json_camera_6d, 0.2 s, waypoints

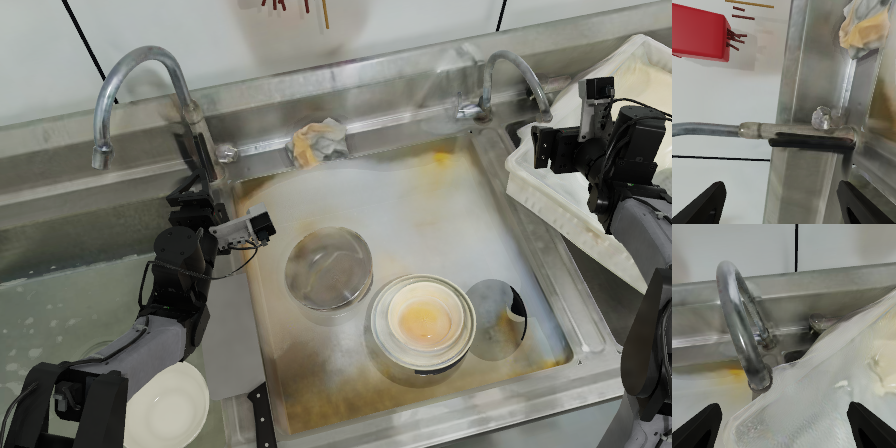R 373 -156 939, -11 -55 83, 99 -9 7, 92. L -202 -49 925, 4 -79 61, 18 60 78, 83. Camera 988, -2 -54 -84
{"right": {"position": [0.373, -0.156, 0.939], "rotation": [-0.041, -0.827, -0.560, 0.993, -0.094, 0.066], "gripper": 0.092}, "left": {"position": [-0.202, -0.049, 0.925], "rotation": [0.983, -0.075, -0.170, 0.180, 0.604, 0.776], "gripper": 0.083}}

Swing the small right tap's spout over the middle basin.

{"right": {"position": [0.367, -0.178, 0.942], "rotation": [-0.136, -0.774, -0.619, 0.933, -0.310, 0.181], "gripper": 0.092}, "left": {"position": [-0.202, -0.049, 0.925], "rotation": [0.983, -0.075, -0.169, 0.180, 0.606, 0.775], "gripper": 0.084}}
